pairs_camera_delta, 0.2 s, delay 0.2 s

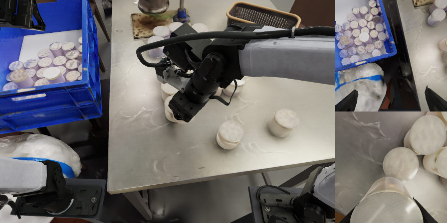R 47 -10 555, -20 35 91, 63 -67 40, 64. L -309 -179 431, 4 6 100, 100 5 -4, 92. Camera 565, -3 -55 -83

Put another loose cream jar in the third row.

R: position x=+49 y=-26 z=+20 rotation rx=-1.5 ry=-1.3 rz=-1.7 grip=-7 | L: position x=+0 y=+0 z=+0 rotation rx=+0.1 ry=+0.0 rz=+0.0
